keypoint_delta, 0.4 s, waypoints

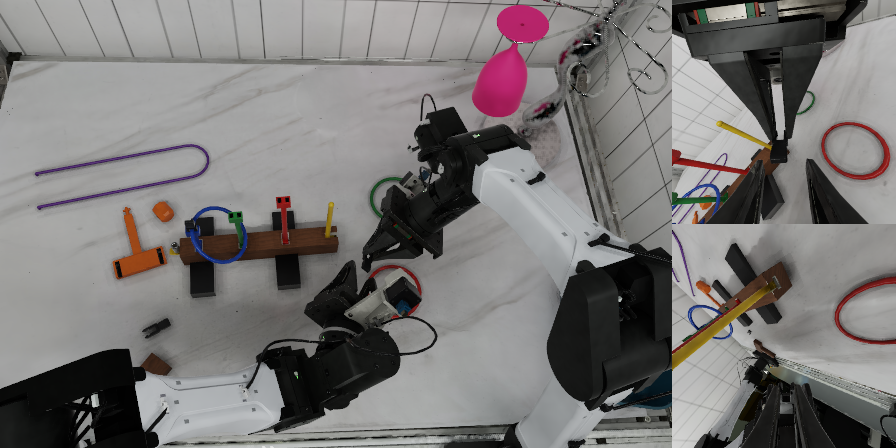R 101 717 295, -61 76 -24, 77 49 -41, 15. L 80 722 257, 26 33 91, 73 55 -41, 39. Camera 849, 6 90 42, 100 -6 0

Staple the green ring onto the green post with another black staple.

R500500500511507494489493506 L506491506509498497500496501
